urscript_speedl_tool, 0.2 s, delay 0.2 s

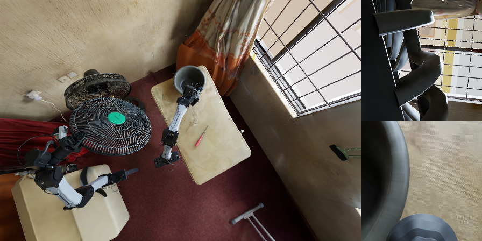R 109 1095 424, 46 78 42, 65 3 -76, 43. L -474 714 86, 69 13 71, 7 -99 12, 17. Camera 1270, 0 98 21, 100 0 0

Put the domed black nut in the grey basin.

speedl(in_tool([0.074, -0.159, 0.160, 0.44, 0.24, -0.45]), a=5) # right
rq_move(255) # right
speedl(in_tool([0.000, 0.000, 0.000, 0.00, 0.00, 0.00]), a=5) # left
rq_move(255) # left
